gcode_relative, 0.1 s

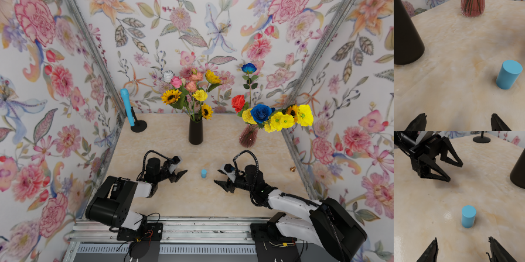R 225 -61 106, 41 83 -37, 90 -45 0, 58. L 296 129 72, 55 -75 -37, -82 -57 -8, 66. Camera -117 55 881, 63 -1 -77, 0 -100 1

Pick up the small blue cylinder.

T1 G91 G1 X-7.7 Y6.7 Z1.7 A-0.2 B0.1 C2.3 S56.8
T2 G91 G1 X-4.9 Y-7.2 Z-0.7 A-0.2 B0.8 C-2.7 S65.0
